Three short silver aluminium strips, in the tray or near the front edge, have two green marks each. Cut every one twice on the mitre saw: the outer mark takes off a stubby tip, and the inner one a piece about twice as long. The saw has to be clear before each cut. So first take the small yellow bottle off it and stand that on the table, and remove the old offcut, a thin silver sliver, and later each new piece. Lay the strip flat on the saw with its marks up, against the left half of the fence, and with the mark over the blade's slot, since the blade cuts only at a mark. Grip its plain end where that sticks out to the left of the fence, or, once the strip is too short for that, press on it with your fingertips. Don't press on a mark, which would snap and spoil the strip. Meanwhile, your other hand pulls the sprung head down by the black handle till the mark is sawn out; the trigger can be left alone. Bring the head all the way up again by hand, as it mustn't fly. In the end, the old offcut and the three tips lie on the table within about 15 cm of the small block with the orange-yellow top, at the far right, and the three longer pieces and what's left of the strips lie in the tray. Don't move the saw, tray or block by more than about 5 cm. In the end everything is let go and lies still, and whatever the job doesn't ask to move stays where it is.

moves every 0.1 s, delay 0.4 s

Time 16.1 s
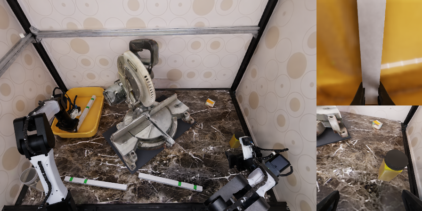C550 R587697338483553583597495524096 L381718379501600503598500481020

R474500505493494498500
R476499506493496497500
R473499508493495497500
R464496511493491496500
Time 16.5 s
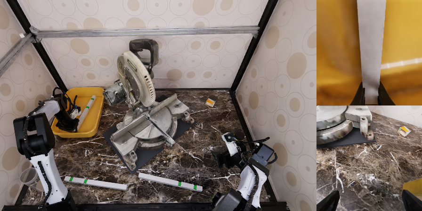C550 R569695340465557575588493546096 L381718379501600503598500481020

R476497509495495497500
R478498510494496496500
R475499511494495496500
R466497514494492495500
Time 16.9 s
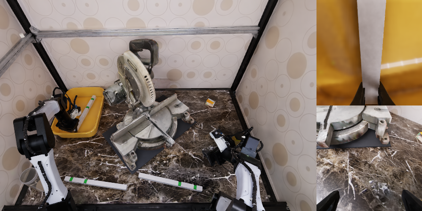C550 R557694342458562566581494558096 L381718379501600503598500481020

R477497511496495496500
R478497512496496496500
R474497512495495495500
R465496515495491495500
